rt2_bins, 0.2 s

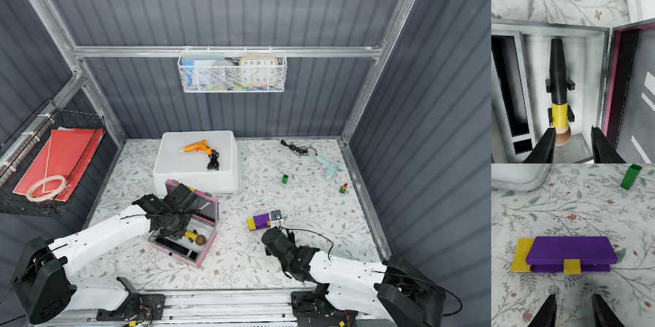R 220 -162 50, 77 13 -63, 18 -98 1, 33. L 231 161 100, 32 0 -95, 87 -40 29, 34. Camera -133 -60 867, 64 0 -77, -2 -100 -1

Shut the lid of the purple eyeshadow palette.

0 128 128 128 128 128 128 159 128 128 128 128 128 128 162
